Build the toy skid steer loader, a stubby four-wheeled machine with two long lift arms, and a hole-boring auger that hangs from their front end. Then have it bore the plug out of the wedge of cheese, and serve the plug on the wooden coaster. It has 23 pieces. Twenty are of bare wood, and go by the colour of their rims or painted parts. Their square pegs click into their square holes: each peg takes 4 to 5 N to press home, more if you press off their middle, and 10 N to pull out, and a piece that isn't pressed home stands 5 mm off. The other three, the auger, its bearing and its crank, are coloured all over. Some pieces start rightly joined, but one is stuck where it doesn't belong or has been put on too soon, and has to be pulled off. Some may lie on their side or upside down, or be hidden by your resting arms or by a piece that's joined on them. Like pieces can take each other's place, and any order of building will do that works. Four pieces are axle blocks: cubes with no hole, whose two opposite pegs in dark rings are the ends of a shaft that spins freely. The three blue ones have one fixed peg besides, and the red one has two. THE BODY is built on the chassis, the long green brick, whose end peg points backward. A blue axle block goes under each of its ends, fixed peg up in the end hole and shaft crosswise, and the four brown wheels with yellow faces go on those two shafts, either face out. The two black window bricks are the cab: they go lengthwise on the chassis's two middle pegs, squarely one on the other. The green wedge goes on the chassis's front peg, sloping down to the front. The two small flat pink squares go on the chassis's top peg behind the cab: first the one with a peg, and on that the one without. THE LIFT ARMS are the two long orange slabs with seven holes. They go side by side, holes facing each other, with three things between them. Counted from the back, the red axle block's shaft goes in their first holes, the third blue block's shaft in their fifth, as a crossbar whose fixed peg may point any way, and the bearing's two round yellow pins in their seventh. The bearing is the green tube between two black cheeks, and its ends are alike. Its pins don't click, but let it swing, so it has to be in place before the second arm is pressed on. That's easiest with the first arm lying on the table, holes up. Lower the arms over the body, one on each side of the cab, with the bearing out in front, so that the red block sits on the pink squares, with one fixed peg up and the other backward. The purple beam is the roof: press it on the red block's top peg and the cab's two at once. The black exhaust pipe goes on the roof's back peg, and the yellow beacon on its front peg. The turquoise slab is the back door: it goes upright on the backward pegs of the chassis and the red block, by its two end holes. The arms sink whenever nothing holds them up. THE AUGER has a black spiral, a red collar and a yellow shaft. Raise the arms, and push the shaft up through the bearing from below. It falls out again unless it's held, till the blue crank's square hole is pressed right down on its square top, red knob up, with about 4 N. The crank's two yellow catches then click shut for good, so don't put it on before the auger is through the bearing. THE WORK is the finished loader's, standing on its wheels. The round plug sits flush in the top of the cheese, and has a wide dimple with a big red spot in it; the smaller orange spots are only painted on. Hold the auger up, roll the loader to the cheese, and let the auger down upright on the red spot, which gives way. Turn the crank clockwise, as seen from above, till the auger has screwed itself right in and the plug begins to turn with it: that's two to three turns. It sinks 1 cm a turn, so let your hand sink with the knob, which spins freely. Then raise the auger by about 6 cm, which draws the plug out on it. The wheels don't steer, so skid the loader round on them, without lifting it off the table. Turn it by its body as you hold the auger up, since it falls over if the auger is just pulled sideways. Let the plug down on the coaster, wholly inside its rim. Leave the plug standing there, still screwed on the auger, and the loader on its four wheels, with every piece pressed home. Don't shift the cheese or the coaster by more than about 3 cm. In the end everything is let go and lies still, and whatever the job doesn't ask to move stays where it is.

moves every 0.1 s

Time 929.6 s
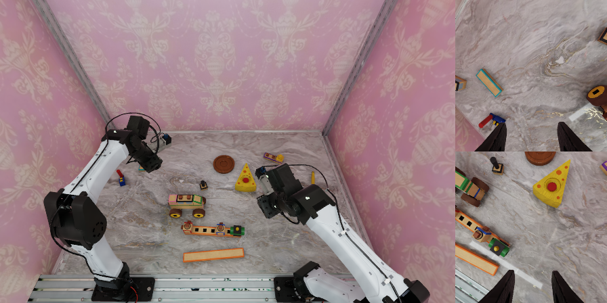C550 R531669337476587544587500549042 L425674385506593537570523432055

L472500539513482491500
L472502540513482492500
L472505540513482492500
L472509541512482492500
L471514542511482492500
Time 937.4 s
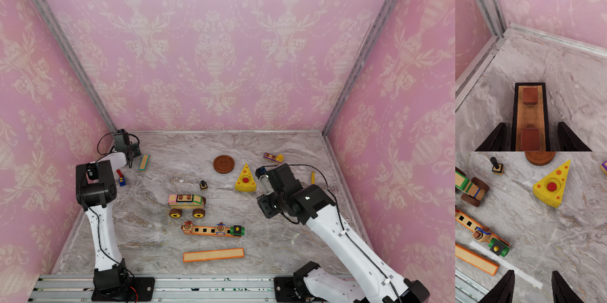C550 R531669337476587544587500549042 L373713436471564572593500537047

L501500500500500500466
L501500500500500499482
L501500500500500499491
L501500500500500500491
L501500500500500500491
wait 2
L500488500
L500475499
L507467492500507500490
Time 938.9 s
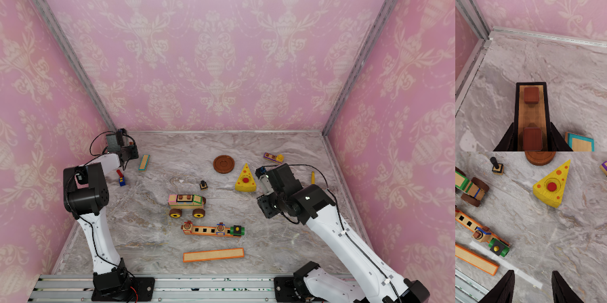C550 R531669337476587544587500549042 L381704426488566574599500516031

L534478466502527501490
L534479467503527501490
L535478467504527501490
L535478466505527501490
L535480465505527501490
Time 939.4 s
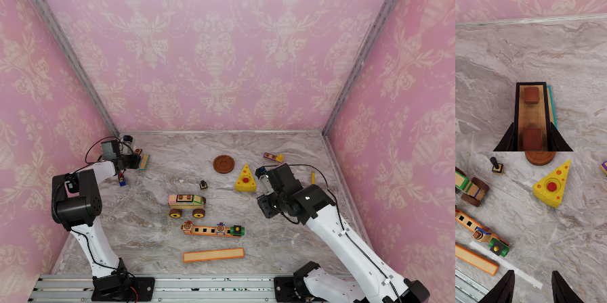C550 R531669337476587544587500549042 L392702413511567573599499486031

L535482464505527500490
L536485463505527500490
L536488461504528500490
L537491460503528500490
L538494458501528499490
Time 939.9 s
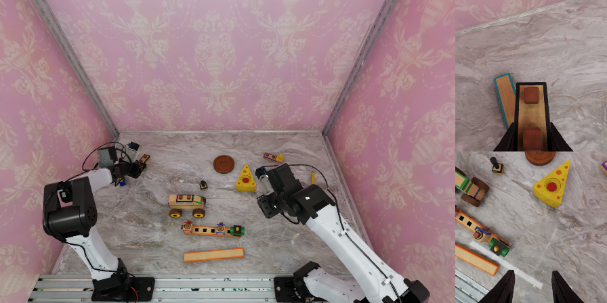C550 R531669337476587544587500549042 L403700401531565570591502458031

L538498455500528499490
L539501453499528498490
L540504451499528498490
L540505451499528498490
L531502460499521497490
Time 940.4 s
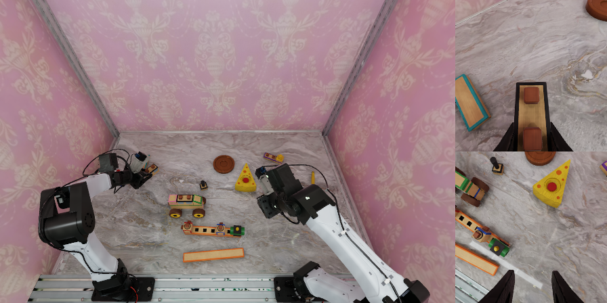C550 R531669337476587544587500549042 L412702389549565558575503434031

L529502463499520497490
L529503465499519496490
L530504464498519496490
L526503468497515496490
L524504471497513496490
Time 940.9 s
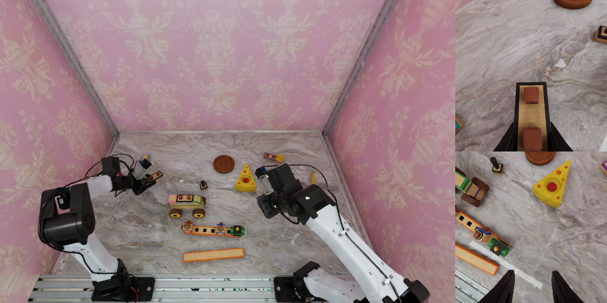C550 R531669337476587544587500549042 L418704383557566550563505422031

L521505473497512495490
L521506473497512495490
L520507474496511495490
L519508475495509495490
L518510475494509494490
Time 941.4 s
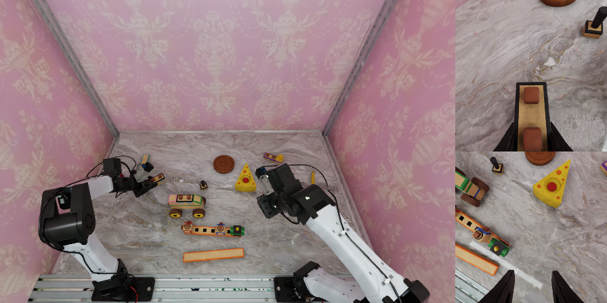C550 R531669337476587544587500549042 L420705381560565547556508417031

L518511475494509494490
L518512475493509494490
L517511475493508494490
L517510476493507494490
L516508478493505493490
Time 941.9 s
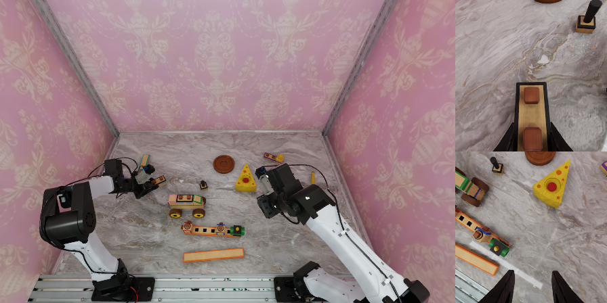C550 R531669337476587544587500549042 L421707379562565544552509415031

L515507478493505493490
L515507479493504493490
L515507479493504493490
L514507479493504493490
L512505482493503494490
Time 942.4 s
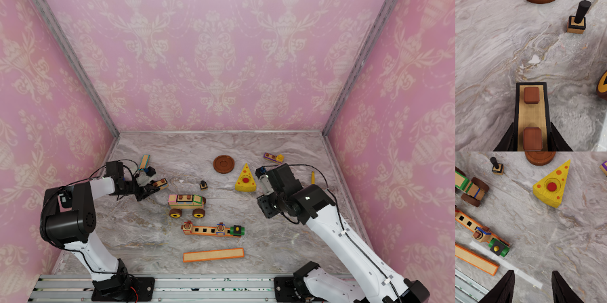C550 R531669337476587544587500549042 L423708376565565540550504413031

L508502489496502496490
L504500494498501498490
L502500497
hold
hold
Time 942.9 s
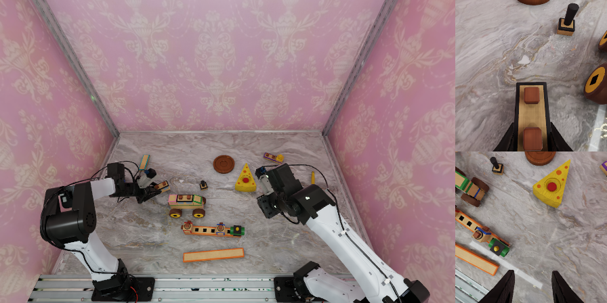C550 R531669337476587544587500549042 L425709373567564537549500413031

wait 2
L499503501
L499507501501500499490
L499509501
L499509503
L498509504
L497509505
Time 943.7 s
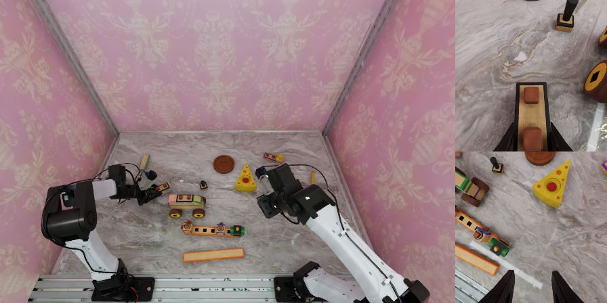C550 R531669337476587544587500549042 L425711372568564536548498412031

L497510505
L497508505
L497504505
L497502505
L497502504
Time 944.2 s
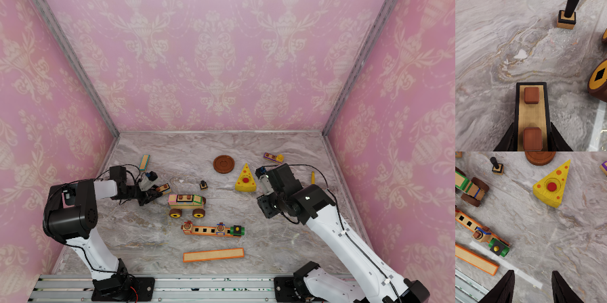C550 R531669337476587544587500549042 L425713373568563536548499412031

L497502504
L497502504
L497502503
L498502502
L498502501
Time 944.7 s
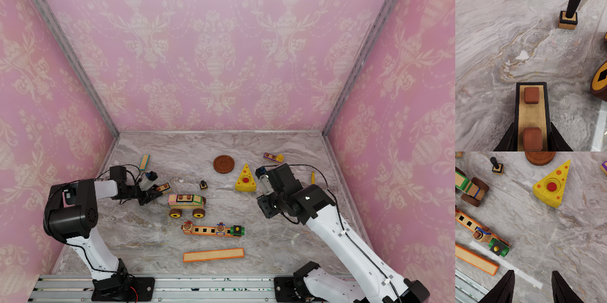C550 R531669337476587544587500549042 L425713374569563537548500412031

hold
hold
hold
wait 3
L499501500500500500525
L499501500500500500525
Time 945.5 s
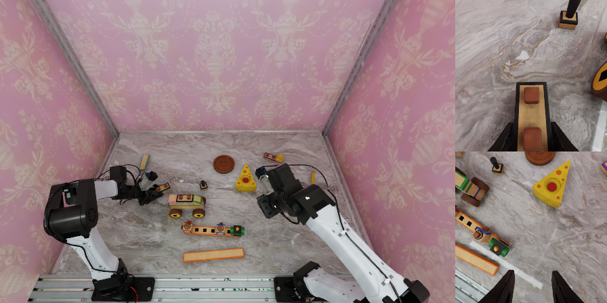C550 R531669337476587544587500549042 L425714374569562537548500412046

L499501500500500500517
hold
L499498500
L499498500
L500498500
L500498500
L500498500
L500497501
L495487497
L489476494
L484466491
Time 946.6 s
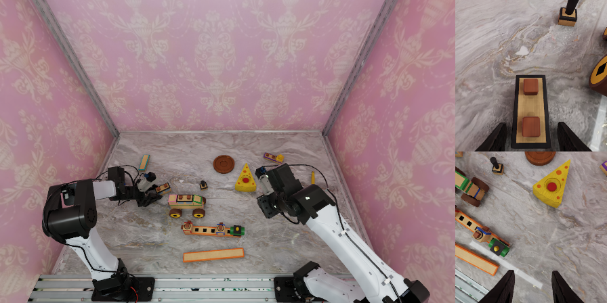C550 R531669337476587544587500549042 L423712372568563537549499413054

L483458491
L486458492
L490462490500503498500
L499471492495503504500
L507478495491502510500
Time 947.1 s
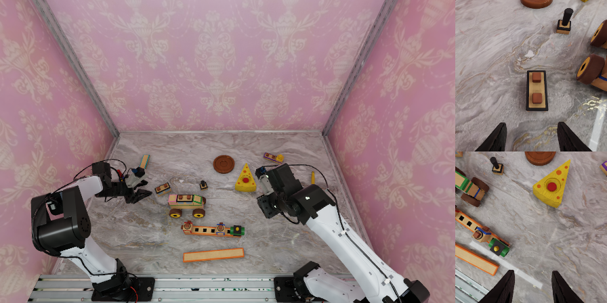C550 R531669337476587544587500549042 L416701371566565538549501413055

L511485500488501516500
L512491501487500520500
L509496502485498522500
L505499501485496523500
L503501502484495524500
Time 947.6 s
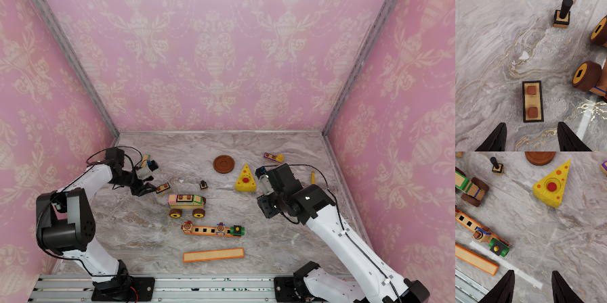C550 R531669337476587544587500549042 L423697373551581528544503410055

L502504501484494525500
L501509501483494525500
L501511499482494525500
L497509498486494519500
L495507497488495519500
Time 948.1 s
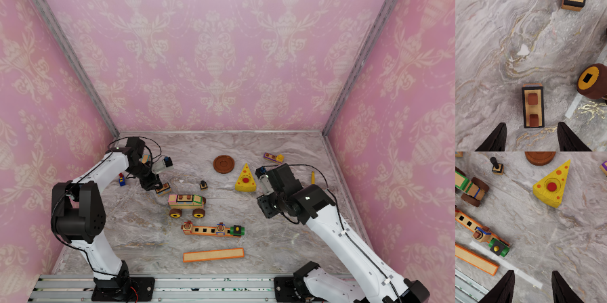C550 R531669337476587544587500549042 L427698375531594517545501411055

L494506496488495518500
L497505499489496518500
L500506499489497518500
L498507496489497519500
L497507496489497519500
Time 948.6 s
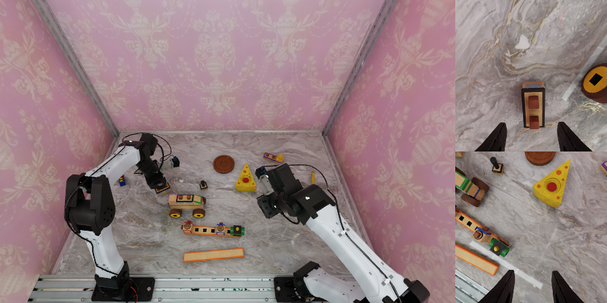C550 R531669337476587544587500549042 L428701376512599506546500411055

L495505496491497515500
L493502495494497511500
L492500494496497508500
L493498495497497506500
L495498496497498505500
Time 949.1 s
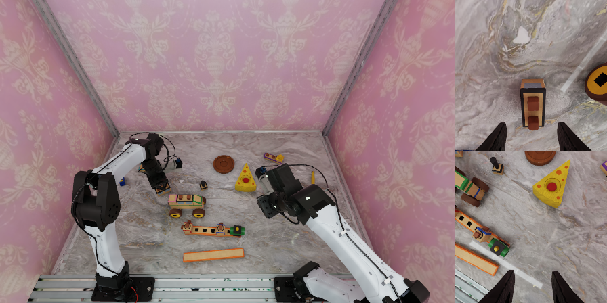C550 R531669337476587544587500549042 L428702375504600502547500412055

L496498497497498505500
L497499498498499504500
L499500499499499503500
L500502498
L500502499
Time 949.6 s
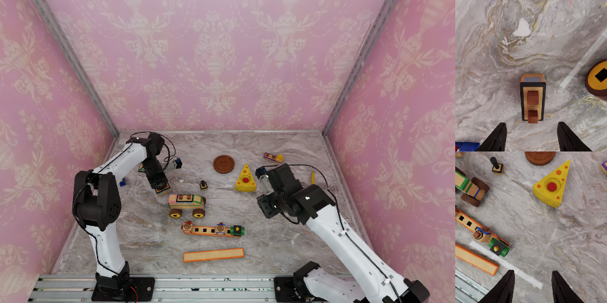C550 R531669337476587544587500549042 L427701375500600500549500413055

hold
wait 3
L501510501
L501518501
L501520501
L501523499
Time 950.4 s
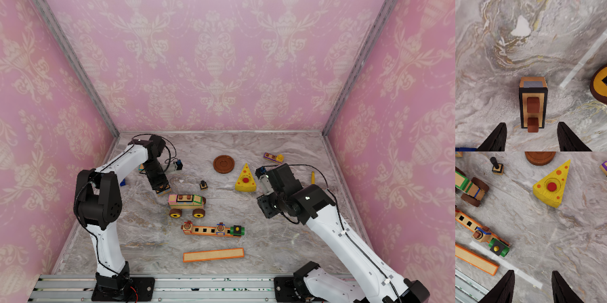C550 R531669337476587544587500549042 L427705375500600500549500413055

L501520501
L501518501
L501516501
L501514501
L501514500
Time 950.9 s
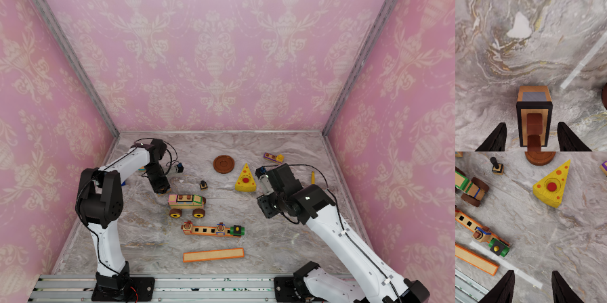C550 R531669337476587544587500549042 L427710375500600500549500413055

L501514500
L501515499
L500513499
L500509499
L501506499
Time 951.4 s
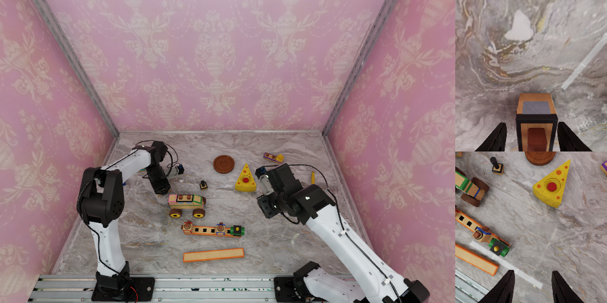C550 R531669337476587544587500549042 L427713375500600500549500413055

L500505498
L500505498
L500505497
L500504498
L501502499
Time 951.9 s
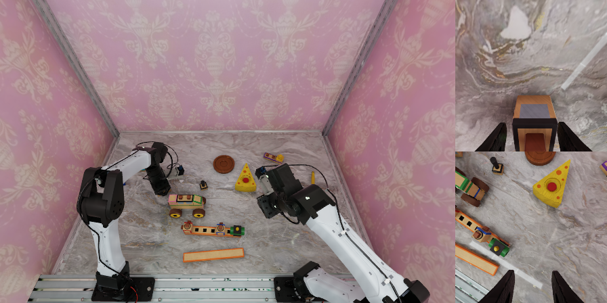C550 R531669337476587544587500549042 L427714375500600500549500413055

hold
hold
hold
hold
L500500499499500499467
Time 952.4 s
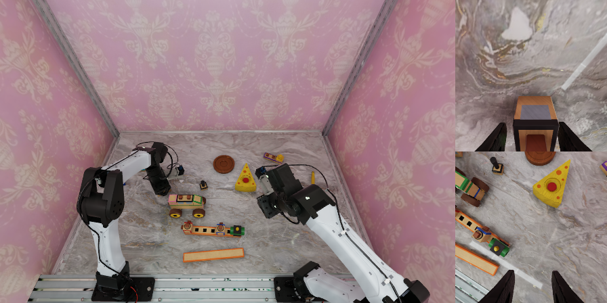C550 R531669337476587544587500549042 L427714375500600500549501413047

L500500499499501499467
L500500499499500499482
L500500499499500499491
L500500499499500499491
L500500500499500500491
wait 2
L500487500
L500475501
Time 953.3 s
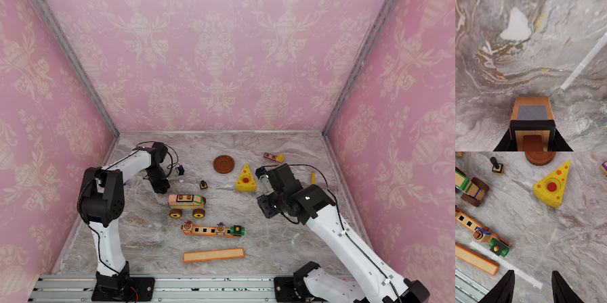C550 R531669337476587544587500549042 L427714375500600499549499413031

L501461501501503500490
L503453500502507500490
L505448496502510500490
L507444492502512500490
L511440489503513500490
